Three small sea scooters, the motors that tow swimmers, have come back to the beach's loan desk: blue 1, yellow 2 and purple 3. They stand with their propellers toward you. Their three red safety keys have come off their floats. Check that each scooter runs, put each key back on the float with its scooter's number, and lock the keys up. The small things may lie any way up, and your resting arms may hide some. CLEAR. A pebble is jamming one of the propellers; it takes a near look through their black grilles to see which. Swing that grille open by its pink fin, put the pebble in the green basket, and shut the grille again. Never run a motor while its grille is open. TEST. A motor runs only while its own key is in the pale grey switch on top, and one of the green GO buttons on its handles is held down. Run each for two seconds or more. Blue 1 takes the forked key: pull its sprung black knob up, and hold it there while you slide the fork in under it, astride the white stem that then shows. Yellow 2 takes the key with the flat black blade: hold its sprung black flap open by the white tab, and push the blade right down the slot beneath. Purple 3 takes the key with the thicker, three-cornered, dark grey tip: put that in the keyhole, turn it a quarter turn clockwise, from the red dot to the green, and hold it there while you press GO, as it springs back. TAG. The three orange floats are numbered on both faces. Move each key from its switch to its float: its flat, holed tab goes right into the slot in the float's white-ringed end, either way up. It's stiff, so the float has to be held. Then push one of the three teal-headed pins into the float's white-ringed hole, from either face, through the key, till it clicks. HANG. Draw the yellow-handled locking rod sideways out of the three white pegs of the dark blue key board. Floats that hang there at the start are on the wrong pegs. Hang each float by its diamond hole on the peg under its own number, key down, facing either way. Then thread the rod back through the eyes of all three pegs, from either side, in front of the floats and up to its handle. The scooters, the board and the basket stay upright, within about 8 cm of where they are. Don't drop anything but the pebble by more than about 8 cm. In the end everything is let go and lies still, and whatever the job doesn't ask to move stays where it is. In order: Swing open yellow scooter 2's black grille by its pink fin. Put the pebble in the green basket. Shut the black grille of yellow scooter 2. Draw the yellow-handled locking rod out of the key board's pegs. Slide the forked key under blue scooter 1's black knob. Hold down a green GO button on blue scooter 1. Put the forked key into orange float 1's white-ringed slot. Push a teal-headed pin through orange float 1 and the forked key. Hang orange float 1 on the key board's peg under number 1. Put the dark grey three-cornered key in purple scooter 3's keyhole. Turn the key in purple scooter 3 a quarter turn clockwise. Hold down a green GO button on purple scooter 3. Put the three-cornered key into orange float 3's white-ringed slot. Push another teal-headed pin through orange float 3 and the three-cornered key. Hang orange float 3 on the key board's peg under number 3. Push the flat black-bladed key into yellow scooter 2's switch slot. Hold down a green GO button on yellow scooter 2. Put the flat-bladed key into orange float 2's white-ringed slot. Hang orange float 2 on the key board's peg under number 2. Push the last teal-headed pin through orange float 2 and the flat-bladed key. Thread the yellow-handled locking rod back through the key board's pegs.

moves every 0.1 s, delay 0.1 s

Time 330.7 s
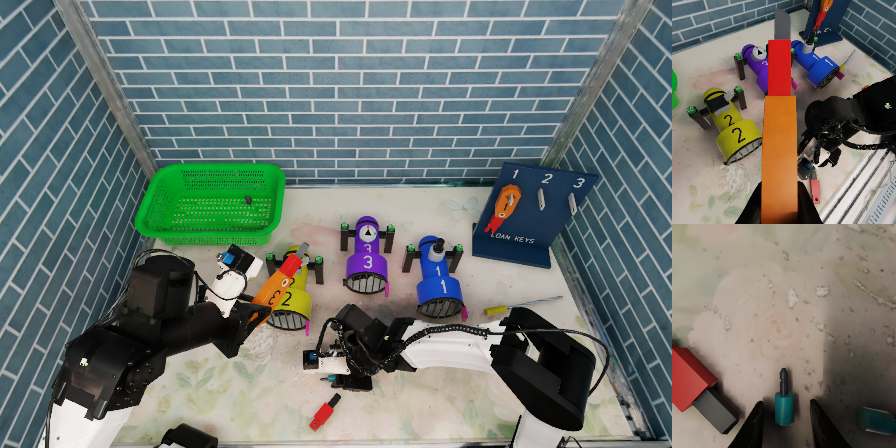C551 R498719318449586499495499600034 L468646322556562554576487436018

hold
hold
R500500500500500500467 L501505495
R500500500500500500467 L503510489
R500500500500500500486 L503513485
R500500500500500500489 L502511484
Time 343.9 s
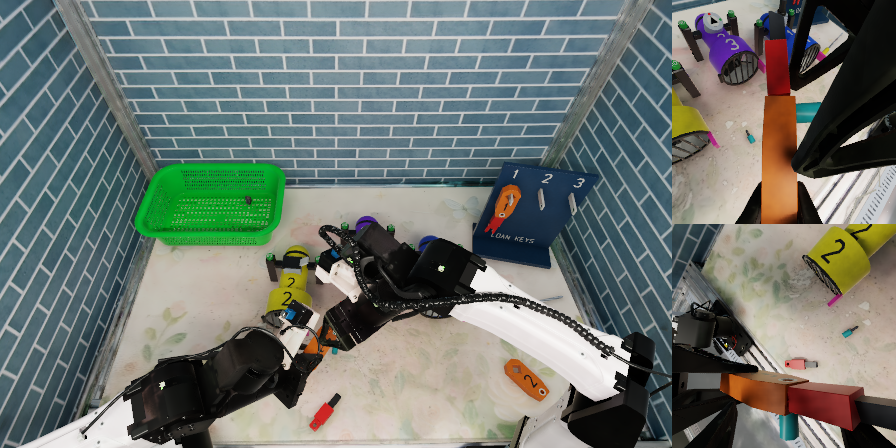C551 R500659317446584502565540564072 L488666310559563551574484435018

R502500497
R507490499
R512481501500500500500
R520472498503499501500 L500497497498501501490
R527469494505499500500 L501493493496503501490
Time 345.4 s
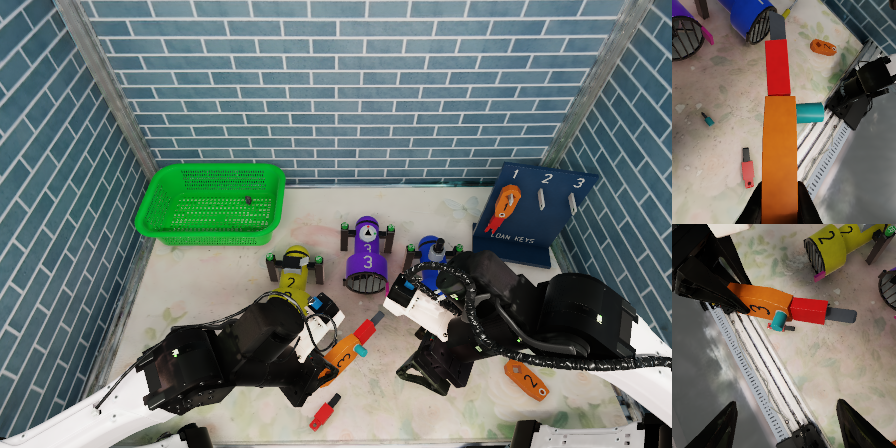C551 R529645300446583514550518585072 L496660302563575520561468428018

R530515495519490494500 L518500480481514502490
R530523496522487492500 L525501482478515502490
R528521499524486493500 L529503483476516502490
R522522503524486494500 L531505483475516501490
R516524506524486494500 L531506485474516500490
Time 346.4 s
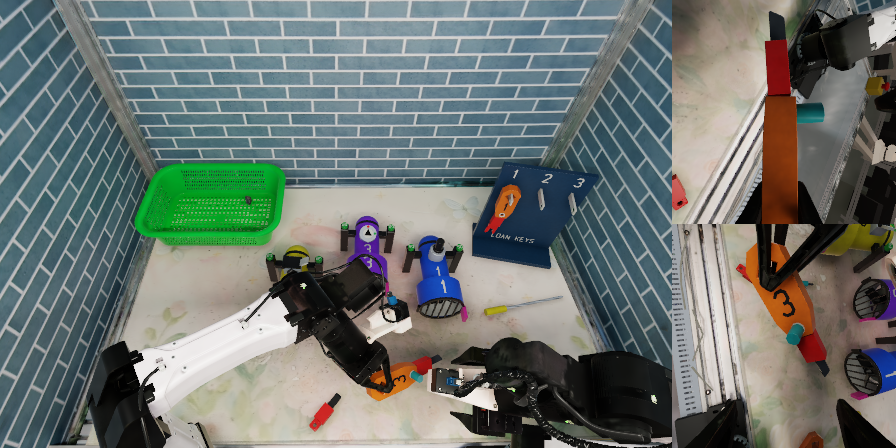C551 R547663295452582532515471595072 L518672299555575464546437437018

R493520509515490497500 L524507496482508495490
R494517507513492497500 L521511497483506496490
R493511507511493499500 L516507496485505496490
R492509507510495499500 L513502496487504495490
R494508507508496500500 L511500496488504496490
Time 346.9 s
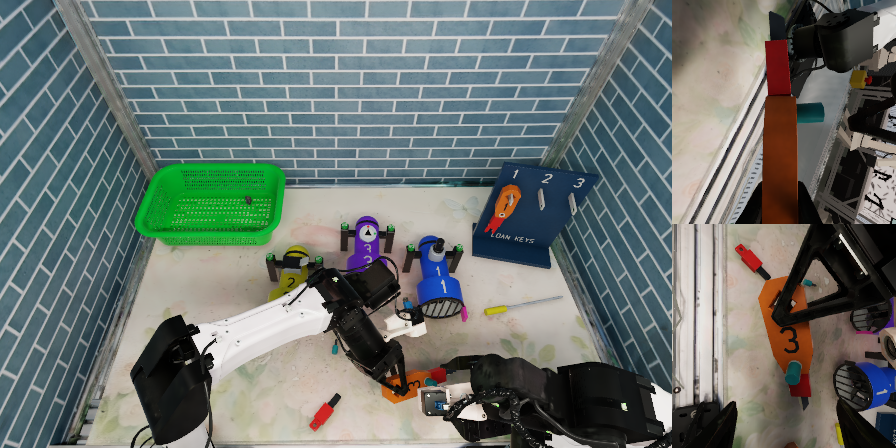C551 R545671296454581536500459591072 L525680300553568449541427446018

R494506506507497500500 L509499496489504496490
R495505505506498501500 L508498496490503497490
R496504505506498501500 L507498496490503498490
R496505504506498501500 L506498496490502498490
R496505504505499500500 L506498497490502498490
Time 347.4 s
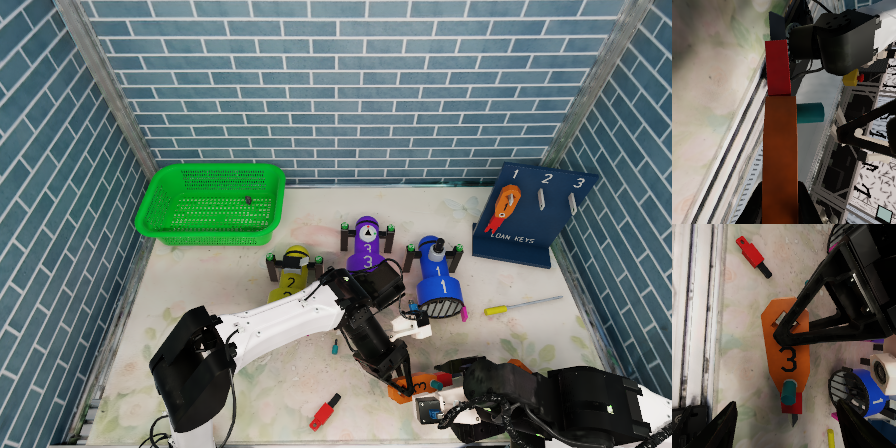C551 R544675297454581538494455589072 L528683300553563444539423450018

R497504504505499500500 L504498496491502499490
R497502504504500501500 L503496496492502499490
R498502504503501501500 L502494495493502499490
R498501504503501501500 L501492495493501499490
R498500503503501502500 L501492495493501499490
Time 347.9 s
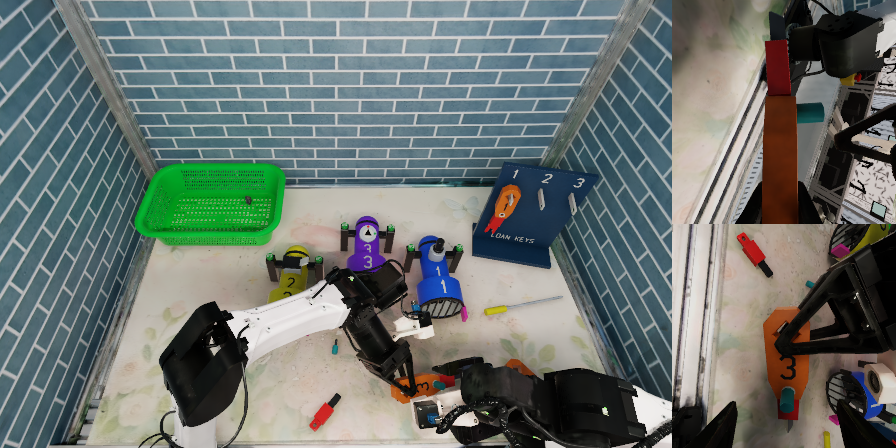C551 R544676297454580538491453588072 L530685300553562442538421451018

R498501503503501501500 L501492495493501499490
R498501503 L500492495493501499490
R499500503 L499494495494501500490
R499499503 L498497496495501501490
L498499496496501501490
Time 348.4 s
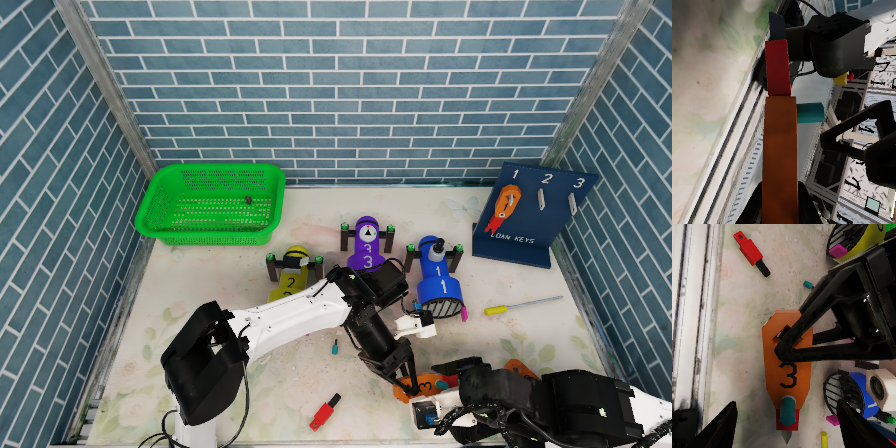C551 R543676298454579540491451587072 L530683300554558439536419454018

L498500498
hold
hold
hold
hold
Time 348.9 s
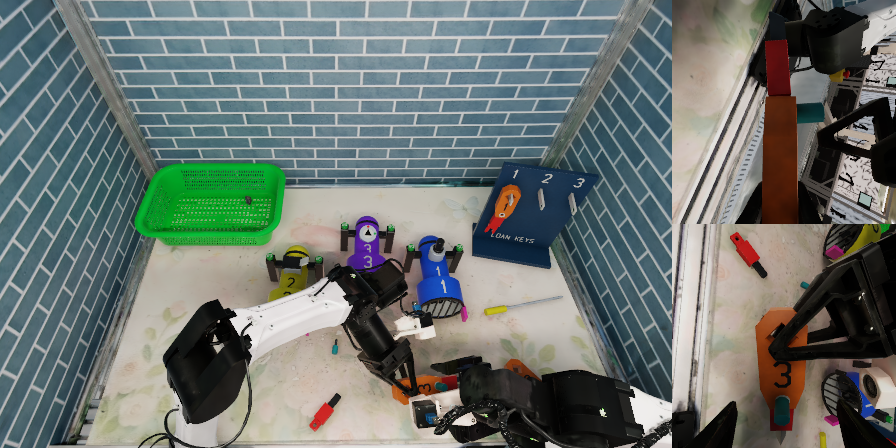C551 R543676298454579541492450586072 L530683299553557437536418456018

hold
R498506501498501500493
R496511503498501500493
R493515504497501500495
R491514505
R491509503
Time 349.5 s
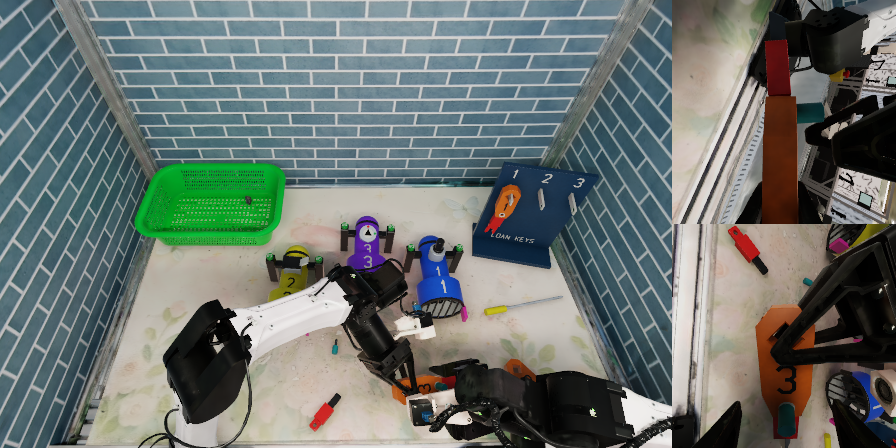C551 R543679299455580541494452587066 L530683299553557437536418456018

R491507502499498500500
R491506502
R492507503
R494506502
R494505501
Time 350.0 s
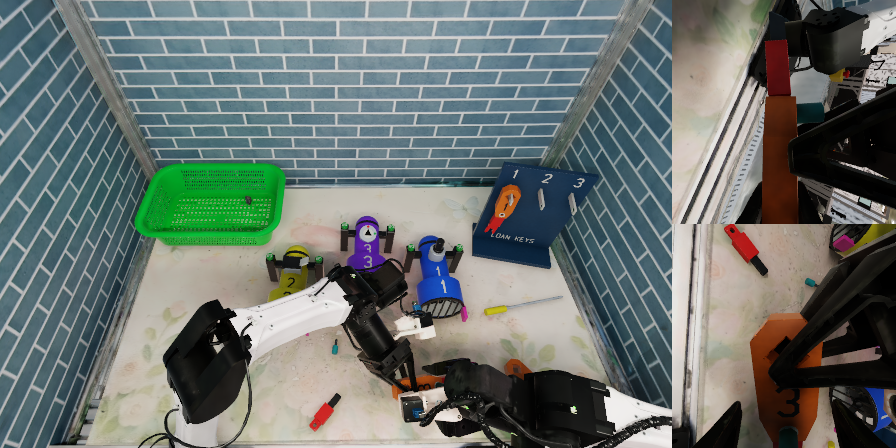C551 R540683301456580541494452588065 L530683299553557437536418456018

R494506502
R494508503
R495507502
R496503501
R496500500
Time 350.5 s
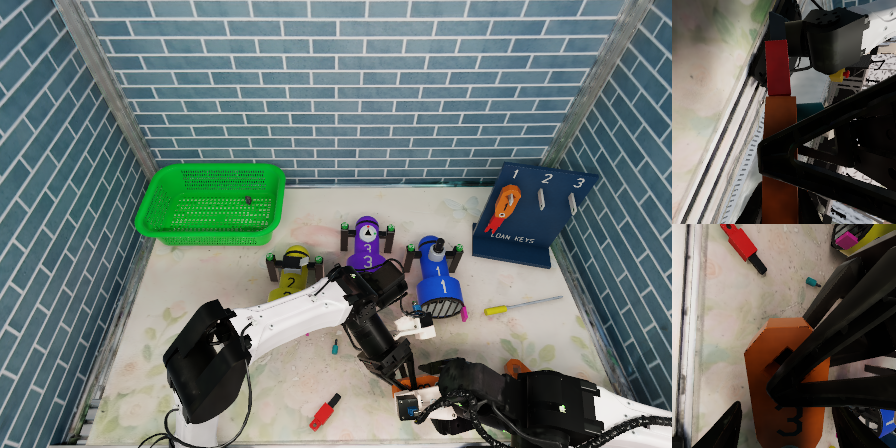C551 R539685302456580541494452587065 L530683299553557437536418456018

R497500500
R498501499
R498501499
hold
R499500499499500500460
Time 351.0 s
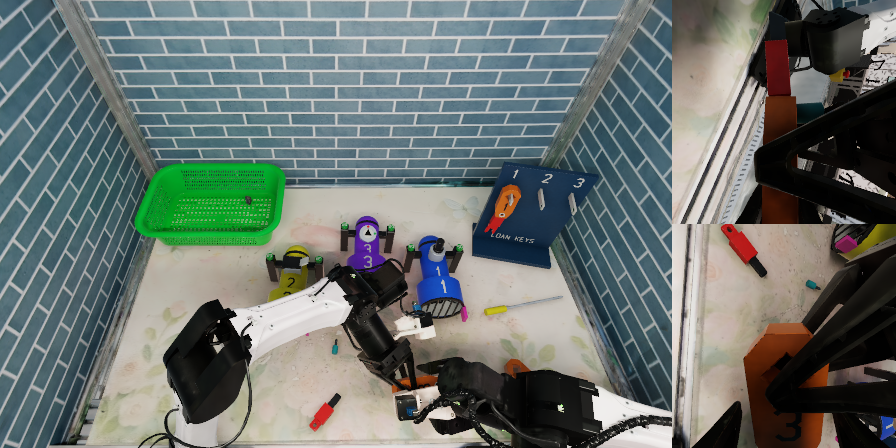C551 R539685302455580540493452587065 L530683299553557437536418456018

R500500500499500500460
R500499500500500500460
R500500499499500500462
R500500499499500500462
R500499499499500500462
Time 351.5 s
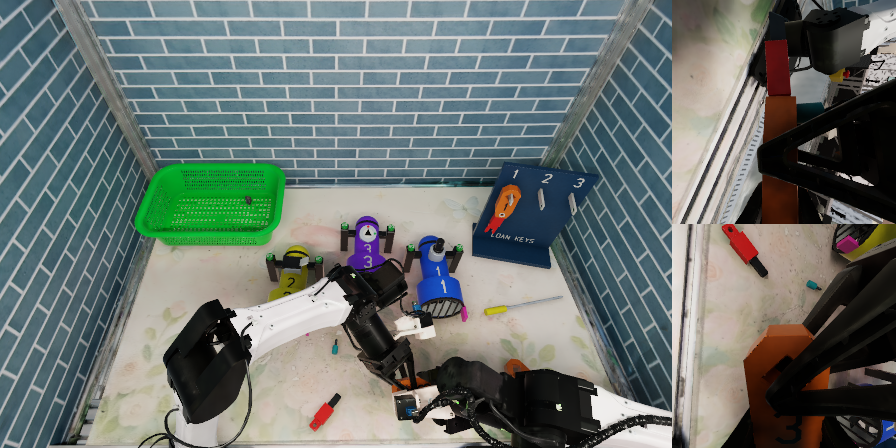C551 R538685302455580540493452588040 L530683299553557437536418456018

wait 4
L500500500501500500524
L500500500501500500524
L500500500501500500520
R500496502
R499495503502501502490
R499496503502501501490
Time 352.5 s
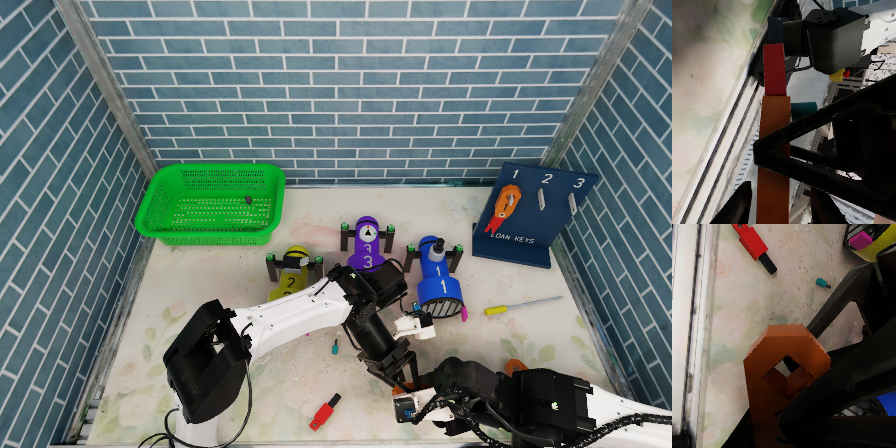C551 R539687301457582537491455589040 L530683299553557437536418456040

R499496503
R499497503
R499498502 L497496504
R499499502 L493492509
L488488513
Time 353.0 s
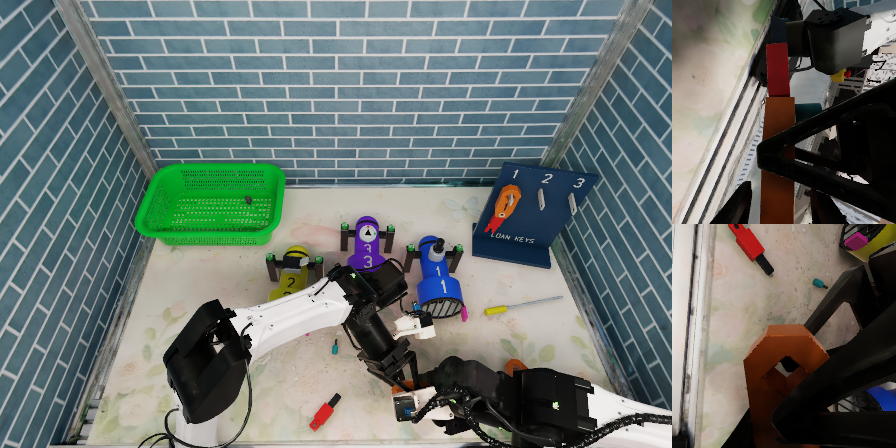C551 R539686301457582538491454589040 L530683300553557438536418455040

L484488516500499501500
L478490515500498503500
L475492514500498504500
R502499504501502502490 L469494515503497504500
R504497508501504503490 L464492516506496504500
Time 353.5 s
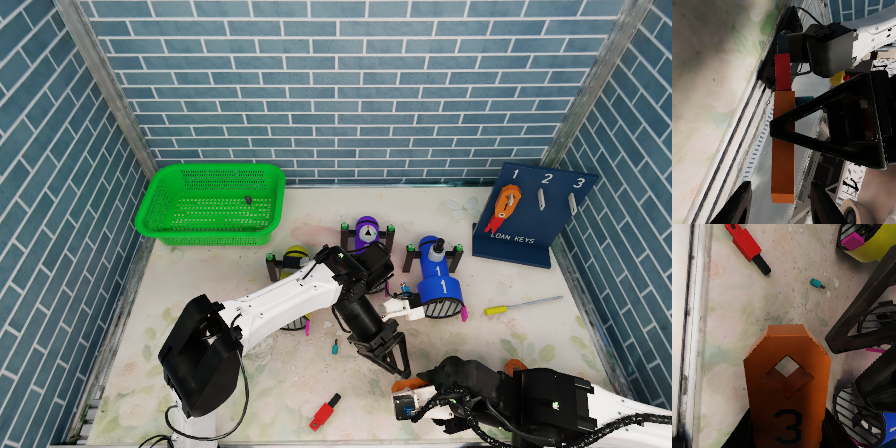C551 R538686302457581539492454588040 L525679307555559441537419454040

R511494521504510507490 L459491516510494504500
R516493531505514510490 L454491514512493504500
R513497523504510507490 L465495507508495504500
R514500522504509507490 L466499508508494505500
R514499524505509508490 L464503510508494506500
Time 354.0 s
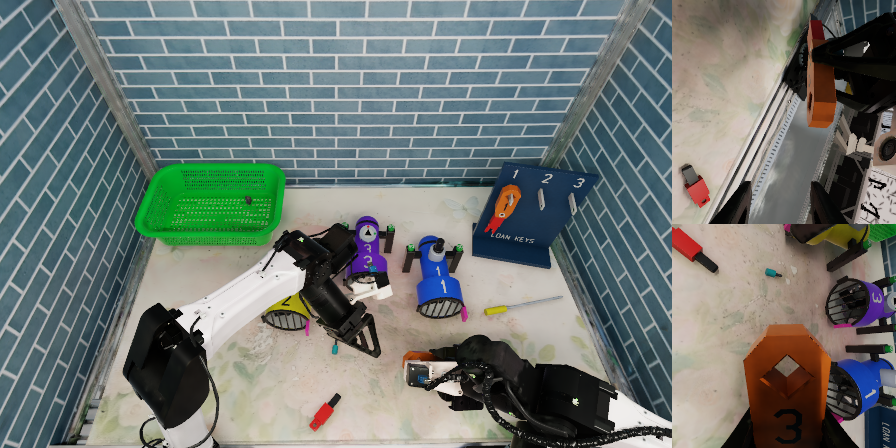C551 R544681311455573552514448584040 L512675315559567454543426448040

R512503520503508506490 L469504507506494505500
R512500522504509507490 L466500509509493504500
R511496523505509509490 L464500509510493505500
R510498520504507507490 L471501507508495504500
R512497522505508508490 L469500510509494504500
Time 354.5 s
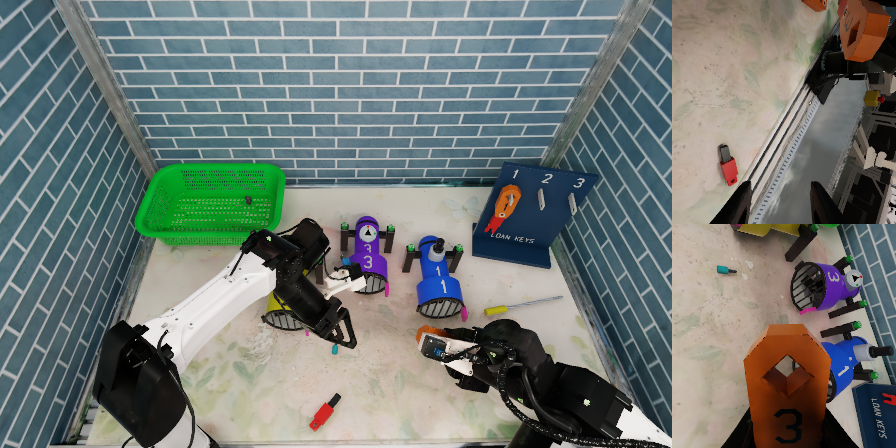C551 R552678321460564565535445576040 L501674320559574468551435444040

R512495524506508510490 L467502509509494505500
R509497519505507508490 L471503507507494504500
R511495522506508509490 L469501508508494504500
R511494524507508511490 L468502508509494504500
R512496522505507509490 L472503506507494504500
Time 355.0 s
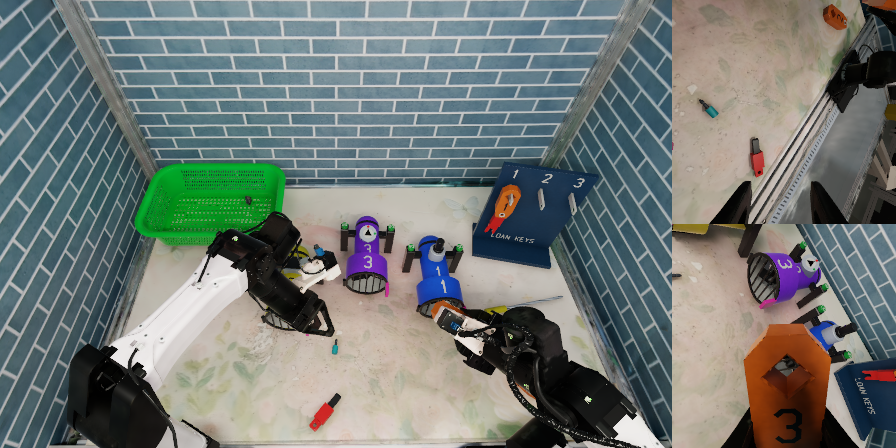C551 R560675331467554577555445563040 L489673326559579484559444442040

R514495524506508510490 L470502506508494504500
R513493526508508511490 L470501507509494504500
R511497523506506510490 L473503507507494504500
R515498525507508511490 L472502508508494504500
R517496527508508512490 L471502508509494504500
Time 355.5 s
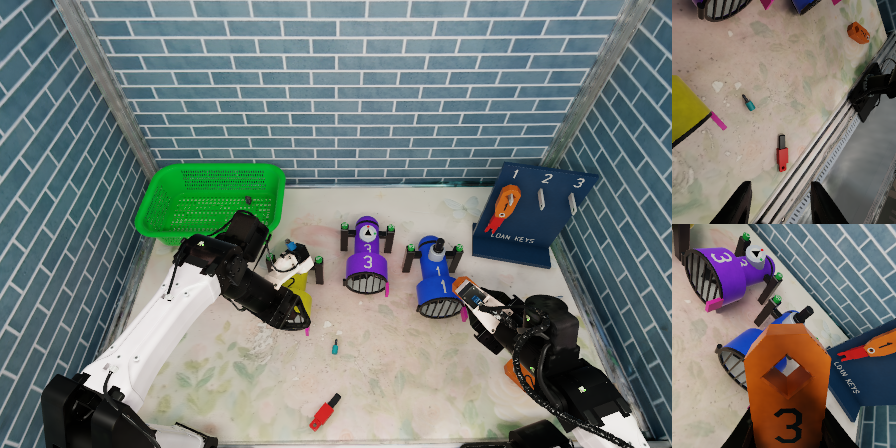C551 R568673339475546585569446549040 L480672329557582497566452442040

R516496524508507511490 L473503508508494504500
R519496525508507512490 L473501509510494504500
R521494526510507513490 L473501510510494504500
R519495524510506512490 L474502509509494503500
R522497524510507512490 L474501509510494504500
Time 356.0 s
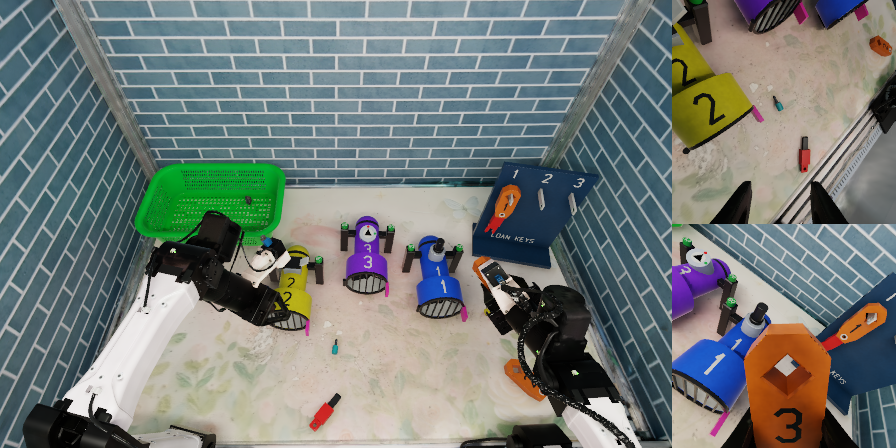C551 R579673349486537592582452532040 L470672333554584511573461444040

R523496524511507512490 L474501510510494504500
R522495522511507512490 L475501510510495504500
R526494522512508512490 L474500511510494504500
R527494522513507512490 L473500510510494504500
R527495520512507511490 L475500510510494504500
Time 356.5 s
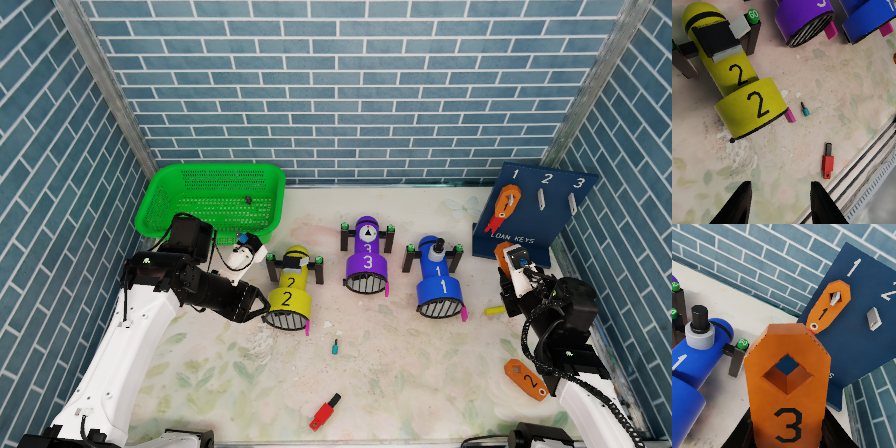C551 R591675358496529596591462515040 L460671337549584525579470447040

R529496519513507511490 L474500510510494504500
R529495519514507512490 L474500511510494504500
R529496518514507511490 L474500511510494504500
R530496517514507511490 L474499511511494504500
R531494517515506511490 L474499511511494505500
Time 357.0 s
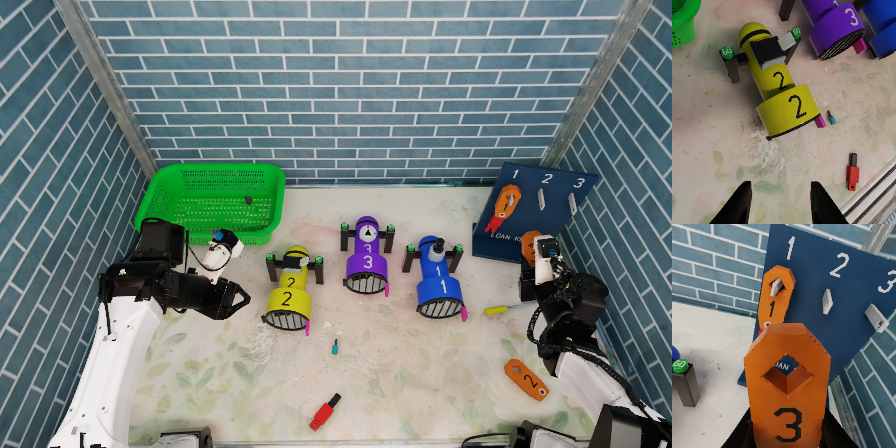C551 R606678366508519598597475497040 L450670341543582539585478452040

R531493516515506510490 L474498510511494505500
R532491518516506510490 L474498511511494505500
R533485520518507509490 L473497512511494505500
R533481520518507508490 L474497512511495504500
R529481519517506506490 L472496512511494505500
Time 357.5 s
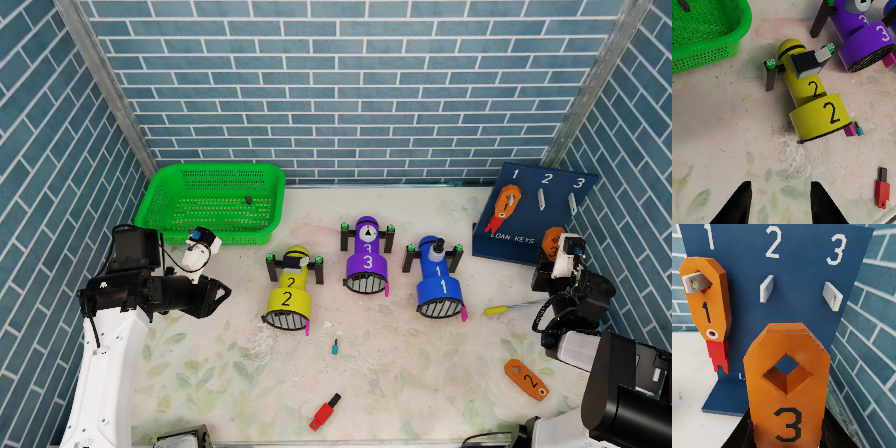C551 R620683373518511598598491482040 L440669344534579551590488458040

R522483517514504504490 L473496511511494505500
R518486515512503503490 L476496510511495504500
R511490509509502502490 L484497508509497503500
R506492506506501501490 L487497507508498503500
R503494505504500500490 L489496507507499502500
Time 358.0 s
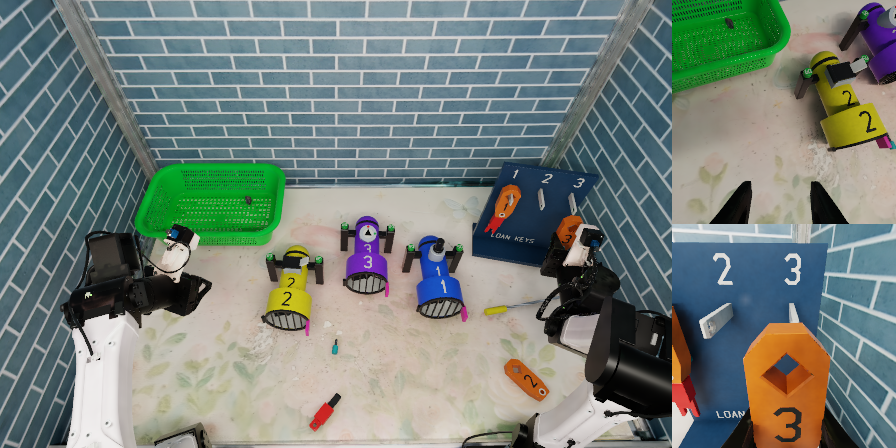C551 R628680380524500597597499476040 L431668347526575561594496465040

R502495506503500499490 L488496506507498502500
R501498506 L489497505507498502500
R500500506 L491498505506499501500
R501501505 L491497504506499501500
R501500506 L491497505506499501500
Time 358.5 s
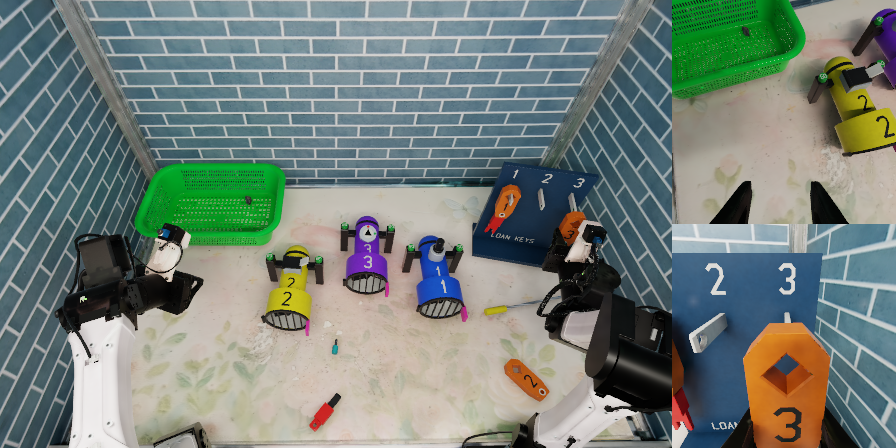C551 R629679382524498597597500476040 L426668349522572566595500468040

R499501505 L493497504506499501500
R499501503 L497498503505500500500
R498502502 L499498503504501500500
R497503502 L501498502504501500500
R497503502 L501499502503501499500
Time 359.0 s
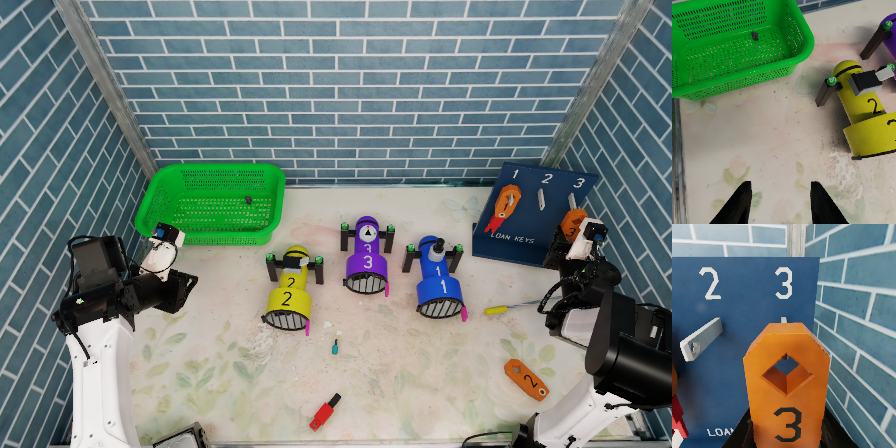C551 R630678383525497597597499475040 L424667350519571568595503470040

R497503501 L501499502503501499500
R497502501 L501499501503501499500
R497500501
R498499500
hold
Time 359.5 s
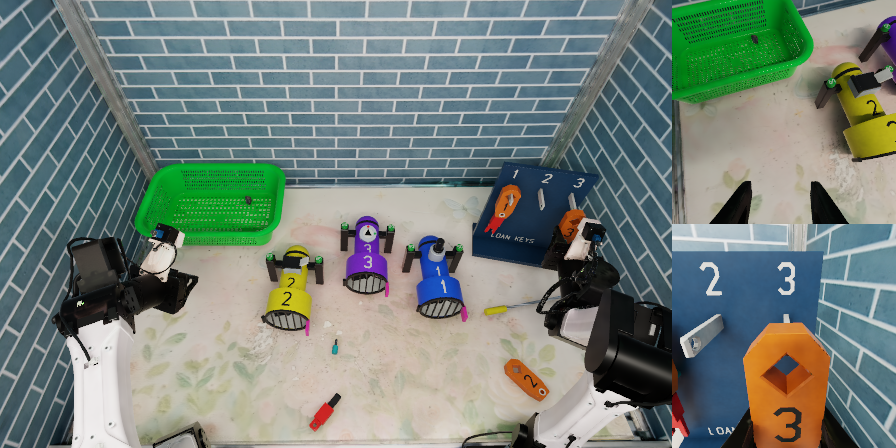C551 R630679383525497597597499475040 L424667350520569569595503470040

hold
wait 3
R501501501
R502501503
R503501504
R504501506
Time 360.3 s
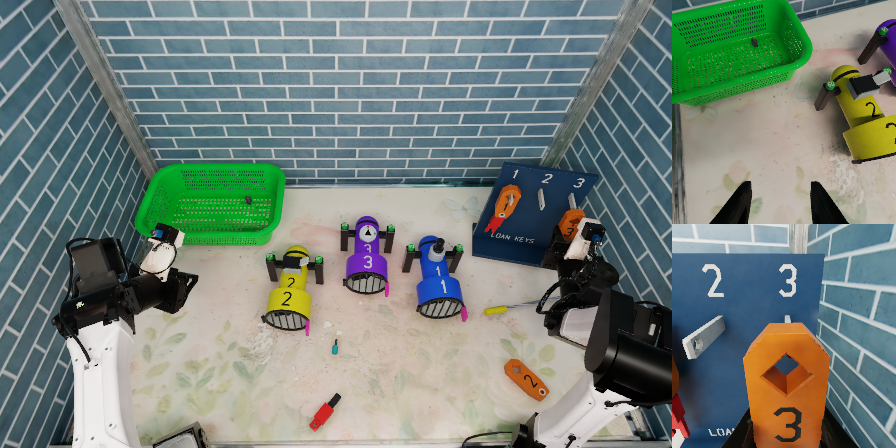C551 R630679384524497597597499476040 L424667350521568570595503469040

R503499506
R502499506
R502499504
R501501503
R501501502
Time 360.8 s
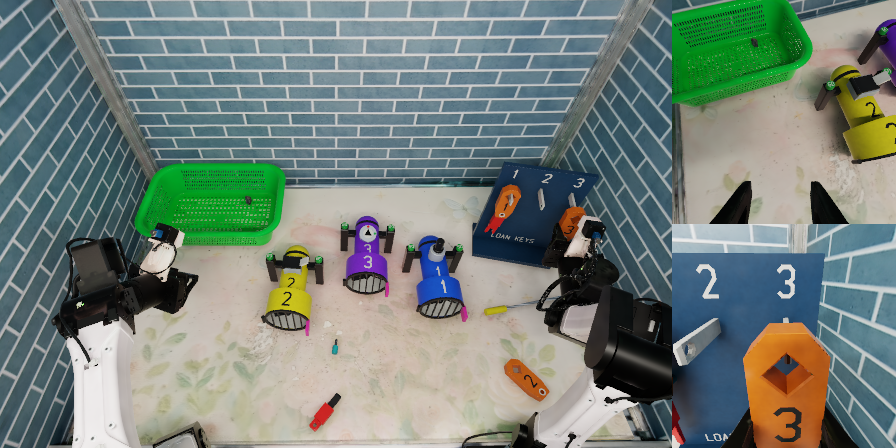C551 R630679385524497597597499475040 L424667350521568570595503469040

R501501502
R501501502
R501501502
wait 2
R500502500
R500502500
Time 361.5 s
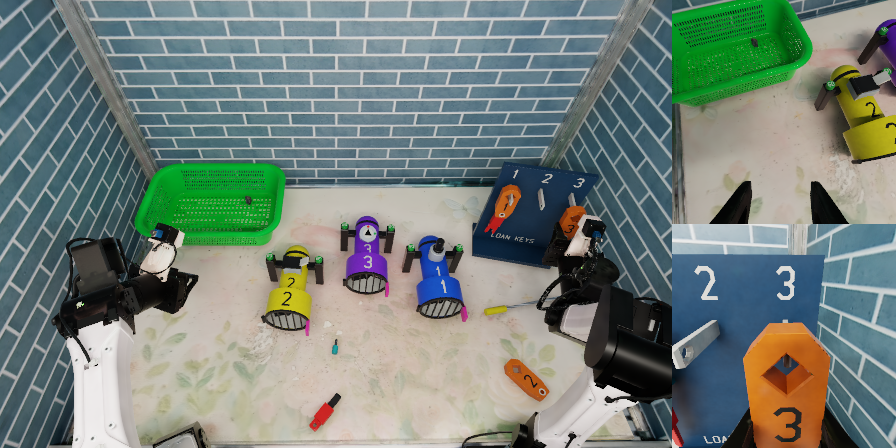C551 R631679386524496597597499475040 L424667350521568570595503469040

hold
hold
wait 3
R500500503
R501500506
R501500506
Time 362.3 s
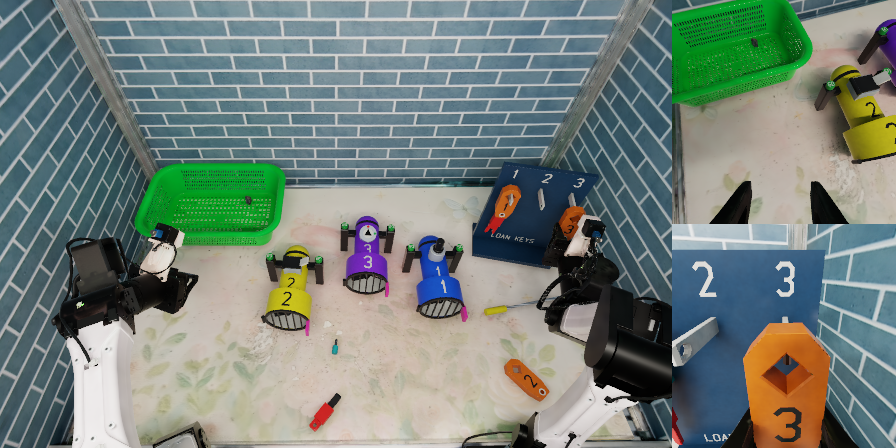C551 R631679386524497597597499475040 L424667350521568570595503469040

R501500507
R500500508
R500500508
R501501508
R501501507
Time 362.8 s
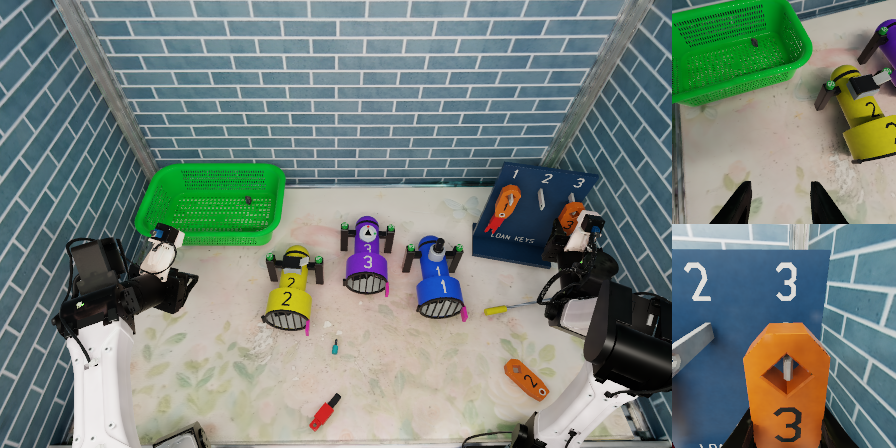C551 R631679389524497597597499476040 L424667350521568570595503469040

R502501507
R501501507
R502501508
R502501507
R502501507
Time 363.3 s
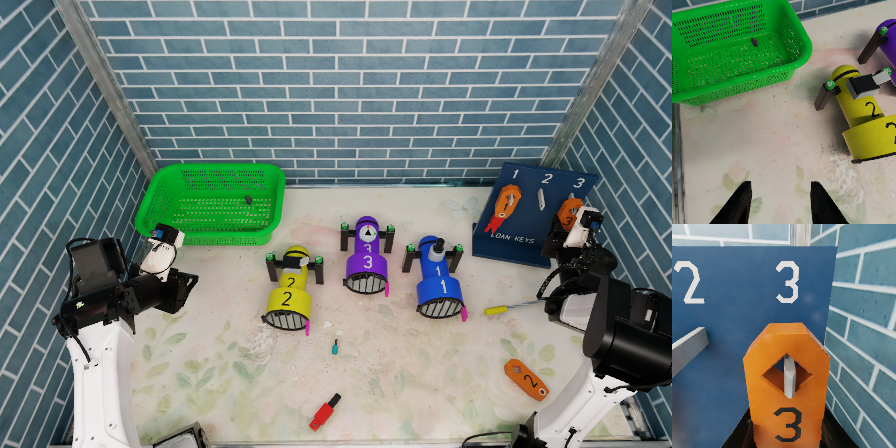C551 R632679392523497597597499477040 L424667350521568570595503469040

R502501507
R502501507
R502501508
R502501508
R502501507
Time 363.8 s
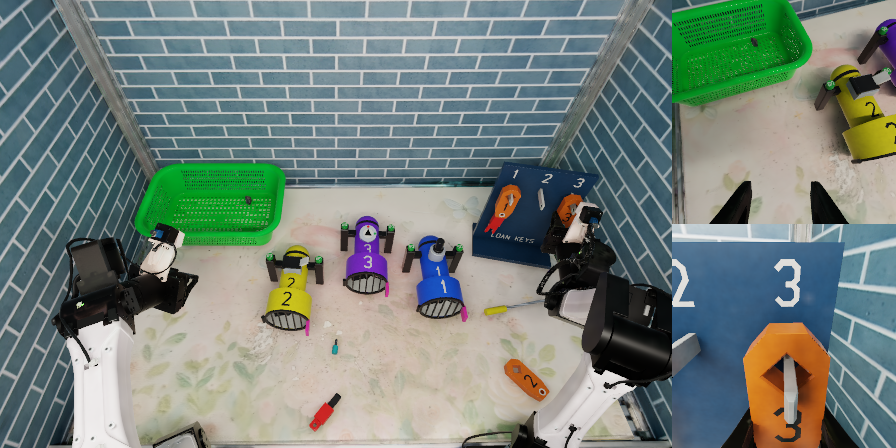C551 R633679395523497597597499477040 L424667350521568570595503469040

R501501504
R501501502
hold
hold
hold
R500501501501500500518
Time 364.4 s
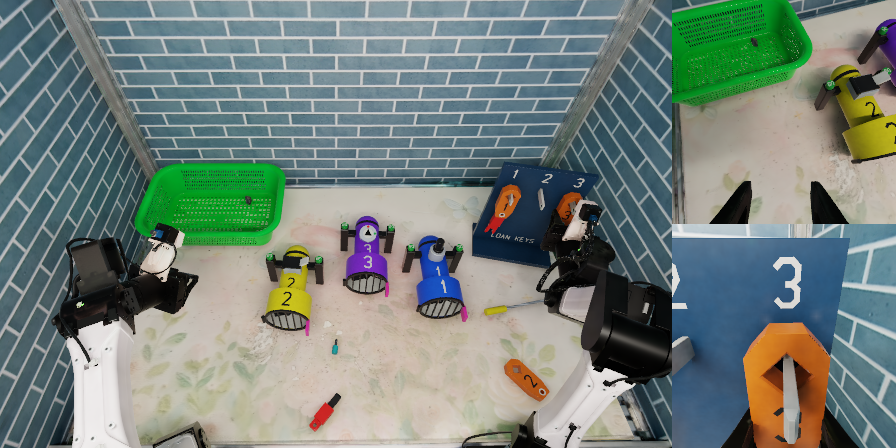C551 R633679396524497597597500476040 L424667350521568570595503469040

R500501500501500500518
R500500500501500500516
hold
hold
hold
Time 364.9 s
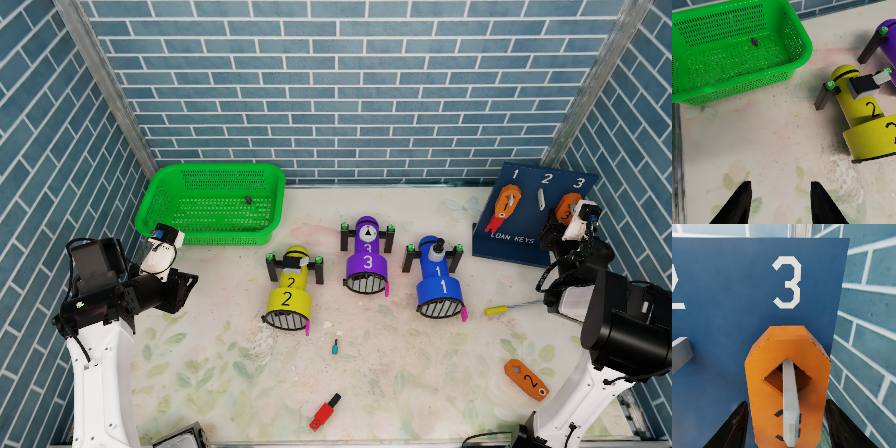C551 R633679396524496597597499476056 L424667350521568570595503469040

hold
R500502499
R498503487
R496503475
R494503465498500500500
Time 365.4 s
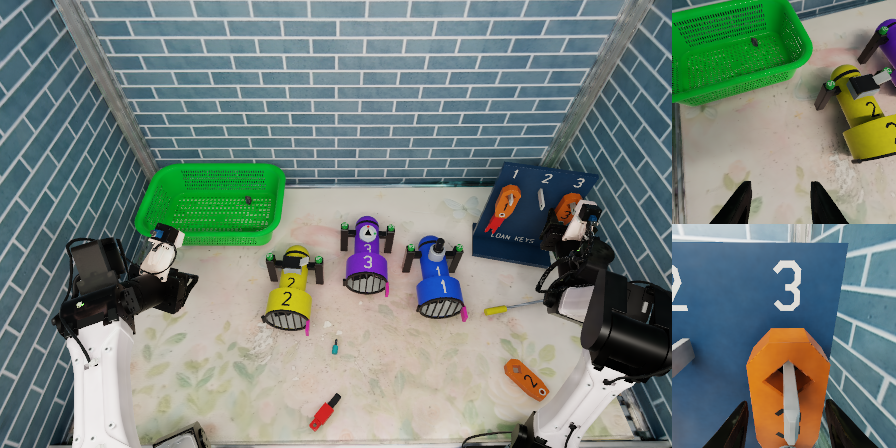C551 R633680395524497597597499476056 L424667350521568570595503469040

R492493462
R492479467499501495500
R491477473495501493500
R488481478488500490500
R486490480481500489500
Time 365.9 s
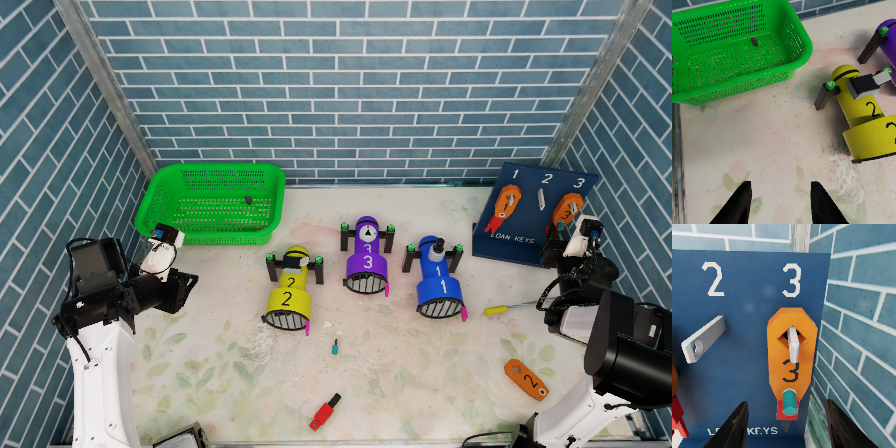C551 R629677384525499597597496475056 L424667350521568570595503469040

R481502480475500490500
R475512480471499491500
R471516480469498491500
R469515480468497491500
R465516478468495491500
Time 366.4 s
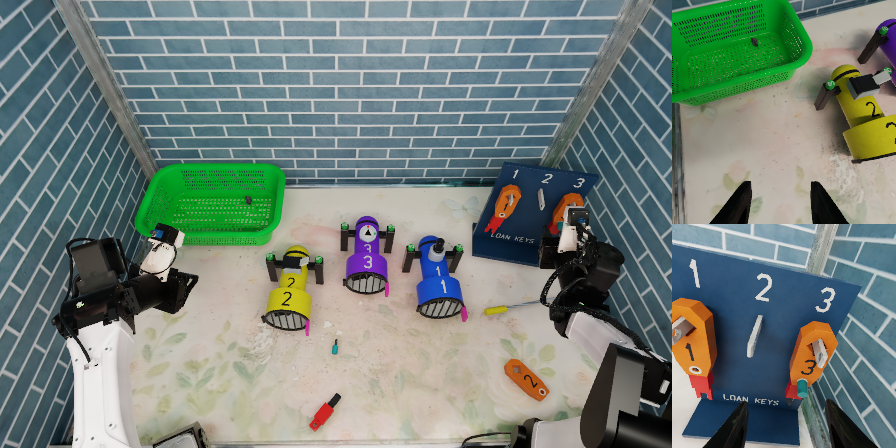C551 R620671378523518596596478481056 L424667350521568570595503469040

R463517475468494491500
R475518478475496494500
R475518476476496494500
R472515476476495494500
R474508479480495494500
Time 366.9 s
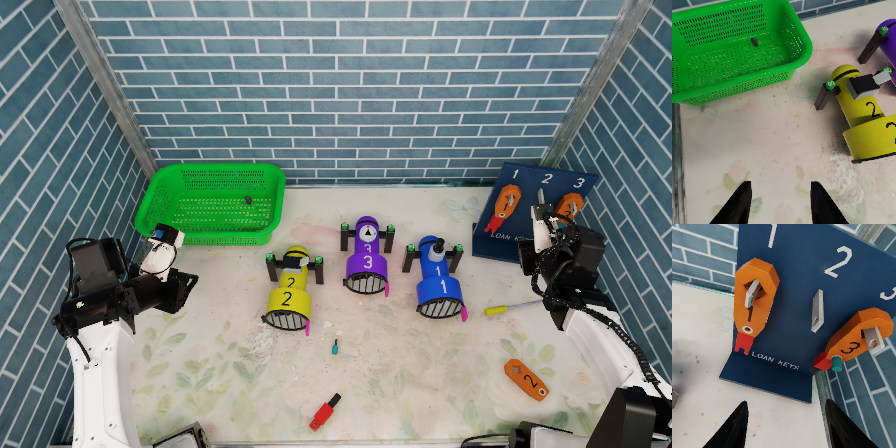C551 R605674373517547586594466500056 L424667350521568570595503469040

R471502478482494493500
R471504475481493493500
R474504477483494494500
R472503476482493493500
R470504475481493492500
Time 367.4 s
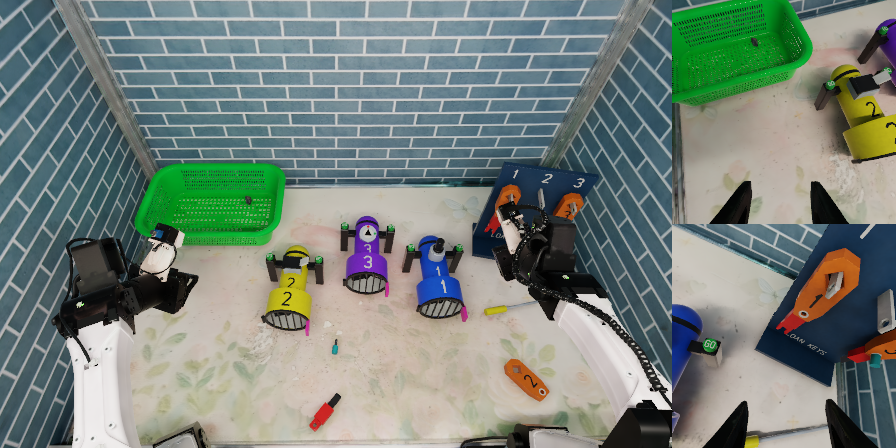C551 R593673369512561578591462515056 L424667350521568570595503469040

R473504478483493492500
R472507477482493491500
R473510475480493490500
R474508477482493491500
R473507477483493490500
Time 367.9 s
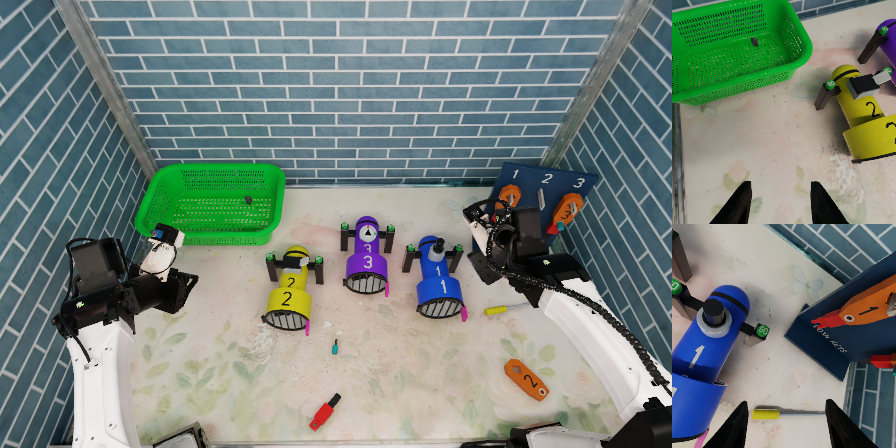C551 R576672365508574567583458537056 L424667350521568570595503469040

R473507475484493488500
R474507477485493489500
R474506477486493488500
R475506476486493487500
R475505477487493488500
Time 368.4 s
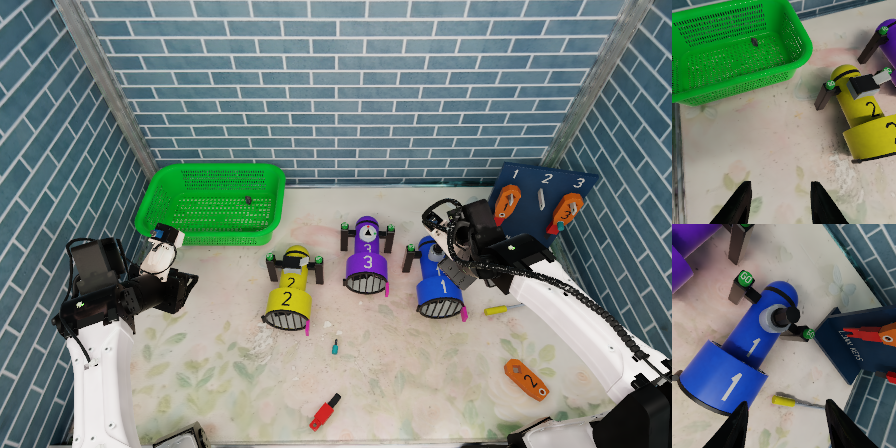C551 R563673361509581558572455552056 L424667350521568570595503469040

R474506476488493487500
R475506475489493486500
R474506475489492486500
R474507474490492486500
R476508474491492485500
